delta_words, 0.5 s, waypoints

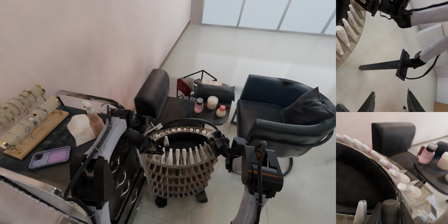R 224 780 538, -50 31 81, 81 -15 56, 22. L -46 613 370, 83 51 -22, 30 -75 -59, 42. Camera 1111, -1 71 70, 100 2 0

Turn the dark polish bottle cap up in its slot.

R left 8 up 65 near 33 tipaway 10 ccw 2 tipright 6 close 10 L tipaway 0 open 1
